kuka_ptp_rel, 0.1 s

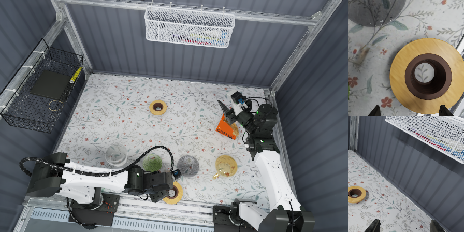R joints 3 67 52 7 -33 -24, 376 -198 331, 81 58 -11, 58 -75 31, 51. L joints -80 79 44 -33 -8 -19, 75 18 72, 20 -35 -92, -86 -51 1, 57. Camera -124 -23 956, 54 3 -84, 10 -100 3

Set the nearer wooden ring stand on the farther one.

R: GRIP(52.0)
L: PTP_REL {A1 0.64, A2 1.94, A3 -0.34, A4 2.25, A5 0.22, A6 0.53}
L: GRIP(56.6)
